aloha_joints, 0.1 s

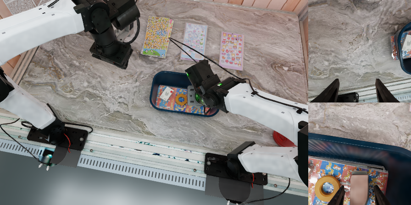R joints 43 73 34 -27 15 29, 226 -154 44, 46 8 -88, 18 -98 1, 45. L joints -40 86 79 -75 -4 -25, 229 128 167, 15 -3 -99, -26 -97 -1, 57. Camera -145 -60 725, 42 8 -91, 18 -98 0
[-0.703, 1.501, 1.384, -1.304, -0.076, -0.433, 0.62, 0.749, 1.274, 0.598, -0.477, 0.264, 0.505, 0.50]

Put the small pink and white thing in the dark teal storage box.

[-0.703, 1.501, 1.384, -1.304, -0.076, -0.433, 0.64, 0.748, 1.196, 0.711, -0.683, 0.261, 0.515, 0.51]
